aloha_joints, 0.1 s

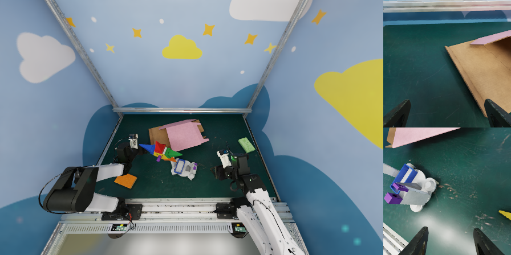R joints 9 42 31 -44 -23 1, 196 -209 121, 48 46 -75, 35 -88 -32, 53. L joints -3 88 24 38 1 0, 388 289 79, 90 -5 -44, -5 -100 2, 92. Camera -52 -56 800, 63 -2 -78, -1 -100 2
[-0.044, 1.528, 0.416, 0.656, 0.021, -0.008, 1.00, 0.165, 0.725, 0.549, -0.769, -0.403, 0.013, 0.57]

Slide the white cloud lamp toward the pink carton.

[-0.044, 1.528, 0.416, 0.656, 0.021, -0.008, 1.00, 0.188, 0.764, 0.516, -0.625, -0.557, -0.230, 0.58]
